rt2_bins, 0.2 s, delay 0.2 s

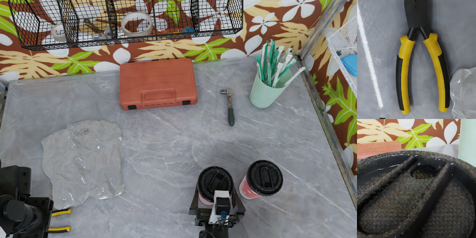R 261 -119 117, 97 -17 -17, -18 -98 -2, 90. L 240 338 72, 2 8 -100, 99 -12 1, 46. Camera 148 -7 799, 43 -6 -90, -13 -99 0

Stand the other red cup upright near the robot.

0 115 126 126 125 131 128 1 128 128 128 128 128 128 128
